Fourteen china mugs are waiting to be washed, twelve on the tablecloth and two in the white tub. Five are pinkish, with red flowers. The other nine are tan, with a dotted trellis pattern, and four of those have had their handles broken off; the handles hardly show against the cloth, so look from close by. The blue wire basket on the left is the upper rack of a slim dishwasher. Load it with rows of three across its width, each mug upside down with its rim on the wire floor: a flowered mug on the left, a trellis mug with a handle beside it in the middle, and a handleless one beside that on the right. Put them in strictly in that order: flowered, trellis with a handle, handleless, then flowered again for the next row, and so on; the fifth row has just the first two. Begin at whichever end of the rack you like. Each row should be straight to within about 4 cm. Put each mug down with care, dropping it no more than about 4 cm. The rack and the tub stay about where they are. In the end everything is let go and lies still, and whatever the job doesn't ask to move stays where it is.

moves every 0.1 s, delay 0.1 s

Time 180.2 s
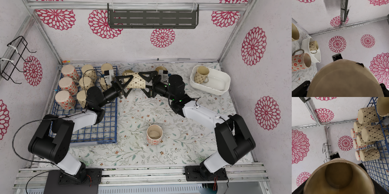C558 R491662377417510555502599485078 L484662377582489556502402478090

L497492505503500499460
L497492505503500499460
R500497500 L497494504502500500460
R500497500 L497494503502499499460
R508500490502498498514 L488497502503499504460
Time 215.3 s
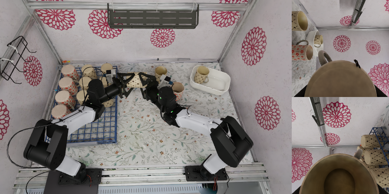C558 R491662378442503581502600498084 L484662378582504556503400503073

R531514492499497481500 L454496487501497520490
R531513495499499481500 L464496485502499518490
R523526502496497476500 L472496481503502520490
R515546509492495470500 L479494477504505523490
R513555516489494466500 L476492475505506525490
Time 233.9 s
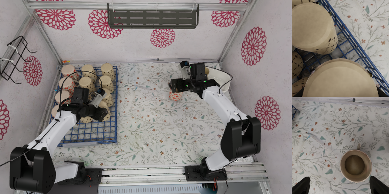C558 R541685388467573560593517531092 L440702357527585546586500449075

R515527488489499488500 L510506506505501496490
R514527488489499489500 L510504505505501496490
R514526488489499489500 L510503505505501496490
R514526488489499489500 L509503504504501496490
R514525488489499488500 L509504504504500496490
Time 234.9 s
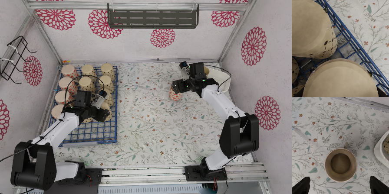C558 R547688389479577561594500533092 L441707359527583549586502448075

R505521485489500497500 L506500499501500496490
R504519485489500497500 L506500499501500496490
R503515487491500498500 L505500498500500497490
R503510490493500499500 L504499498
R501504494496500499500 L503498499
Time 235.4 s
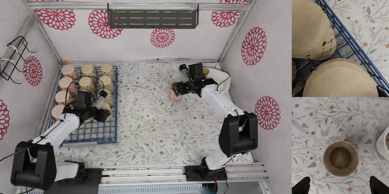C558 R548693387481582554594500533092 L442707359529582549586501449075

R501501497 L503497500
L502497500
L502497500
L502497500
R499499501 L501497500
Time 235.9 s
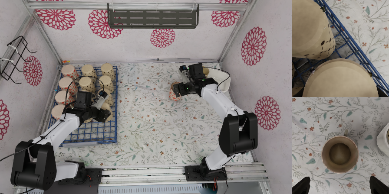C558 R549694385482583552595500533092 L443708359530582549586499449075

L501497501
L500498501
L500498501
L499498501
L499498501
L499498501
L499498501
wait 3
R499508506503500501500 L499502501
R498517510504500501500 L500504501
R497532512503500501500 L500504501
R496547509 L499504501
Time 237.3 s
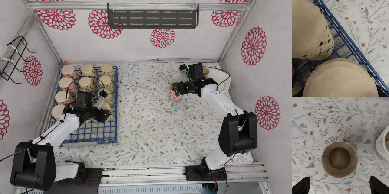C558 R548694388481581556595500533092 L443707358530582549586499449075

R495548512497500500500 L499504501
R493542516 L499504501
R493526521499500500500 L500504501501500500517
R491513522500500500500 L500504501501500500517
R492500518 L499497500500500500516
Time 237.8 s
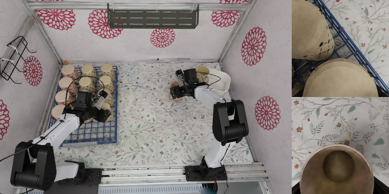C558 R547710392482584552594500533092 L443707359530582549586499449075

R493496510 L498494494
R495500501 L495485488496500501500
R496503498 L494474485496500501500
R496503497 L495469483494499498500
R496503497 L495472481490497495500
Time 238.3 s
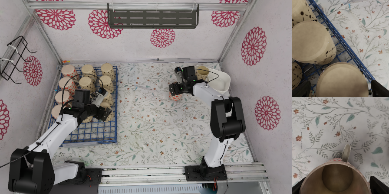C558 R546710398482582554594500533092 L443698360532577555585502448090

R497503497499500501460 L499484483486495489500
R498503498499501501460 L505494484482493485500
R499494501499501500460 L509498487481492481500
R499485505499501500460 L512497490481491480500
R494471503498501504460 L512497493481491480500
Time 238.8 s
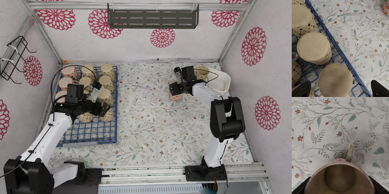C558 R545710397482583553594500533081 L445687359540575553587486453090

R489457501499501508490 L512498494482491480500
R488455501501501509490 L510501494484493484500
R480449498502501515490 L509500494484493484500
R474445494502502520490 L509498496484493484500
R474445493502501520490 L507499497485493486500
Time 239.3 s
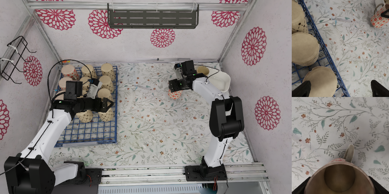C558 R543704397479585548595508529081 L450683359552570548585463462090

R470442493504502524490 L509498497485493484500
R466441493505502528490 L510497498484492482500
R462441491505503531490 L512493500484491480500
R460443489504503533490 L513491502484490479500
R458446488504503534490 L513489504485490478500
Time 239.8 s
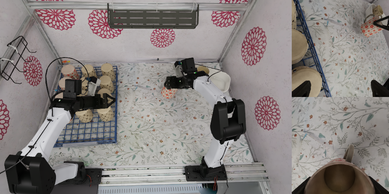C558 R535697394464582545593529522081 L453680359561565545579445472090

R459448487504503534490 L514488504485491478500
R459448488504503535490 L514488504485491477500
R459445489505503535490 L514489504484491477500
R459441490506503536490 L514491503484491477500
R459438491507503536490 L515493502484491478500
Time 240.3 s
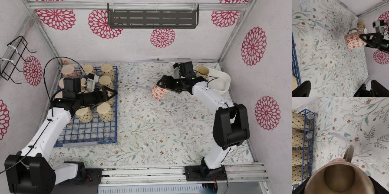C558 R521691388443569545579561508081 L458672362573551547562422489090

R460436491507502537490 L515494501484491478500
R460435490508502537490 L516491501485492478500
R461433490508502537490 L516488502486492478500
R462432489509502537490 L515487503486492478500
R463428489509503537490 L515487503486491478500
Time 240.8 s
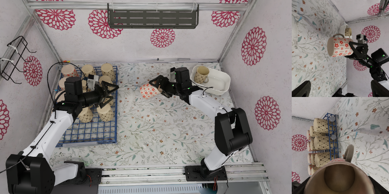C558 R508685384428550548555583496081 L463667363579537549540408505090

R474432493511501529490 L510492502489494483500
R477431493512501528490 L509493503489494485500
R486435496513501523490 L506496503491495489500
R485438494513502523490 L507498502491495489500
R485440493512502522490 L507500502491494489500
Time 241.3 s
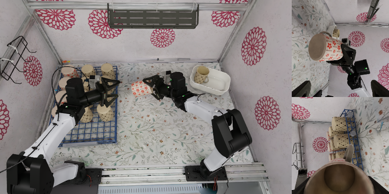C558 R499679381420533550532594490081 L467662364582525551520403515090

R486441493513503522490 L505501504491494490500
R489442494513502520490 L504500505492494491500
R493445496513502518490 L502501505493494493500
R496446497513502516490 L502504504493494495500
R496449496513503516490 L502506504493495495500
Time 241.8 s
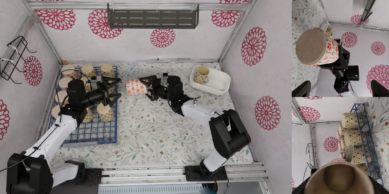C558 R493675379418523552519597487081 L470659365583518552508402520090

R495452494513502515490 L501505504493495495500
R495453494512502515490 L501505504494495495500
R497454495512501513490 L501507504494495496500
R500456497513501512490 L500508503495496498500
R502459498513501510490 L499509503495496499500
